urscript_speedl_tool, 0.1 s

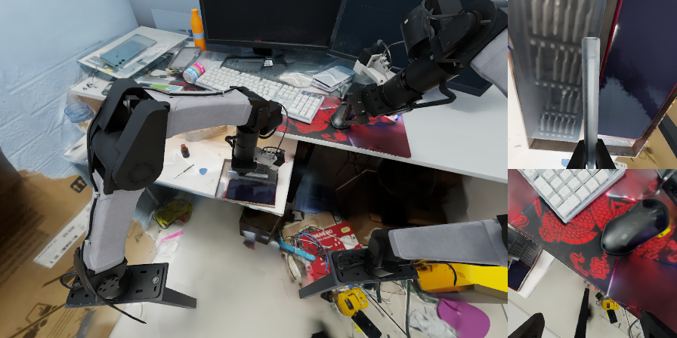R 267 317 396, -16 90 41, 94 1 35, 86. L -23 520 368, -10 99 1, 1 2 -100, 10. Camera 578, 2 81 59, 100 -3 0

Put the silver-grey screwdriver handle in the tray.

speedl(in_tool([-0.011, 0.011, -0.003, -0.06, -0.03, 0.01]), a=5) # right
rq_move(14) # right
speedl(in_tool([0.031, -0.009, 0.006, 0.02, 0.01, 0.19]), a=5) # left
rq_move(255) # left
